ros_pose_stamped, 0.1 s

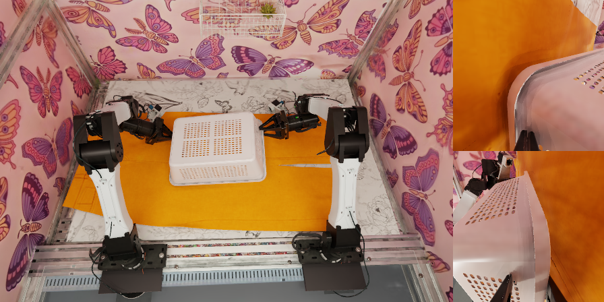R 412 -128 84, -11 97 -22, -1 -23 -97, 32. L 424 214 34, 4 -81 -58, -1 -58 81, 0. Camera -126 35 871, 50 -3 -87, -3 -100 1
right_pose: {position: {x: 0.4116, y: -0.1278, z: 0.0842}, orientation: {x: -0.782, y: -0.029, z: 0.046, w: 0.621}}
right_gripper: {position: 0.0324}
left_pose: {position: {x: 0.4235, y: 0.2136, z: 0.0342}, orientation: {x: 0.889, y: 0.004, z: 0.021, w: 0.457}}
left_gripper: {position: 0.0000}

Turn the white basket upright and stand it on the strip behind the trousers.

right_pose: {position: {x: 0.4113, y: -0.1278, z: 0.0842}, orientation: {x: -0.782, y: -0.029, z: 0.047, w: 0.621}}
right_gripper: {position: 0.0270}
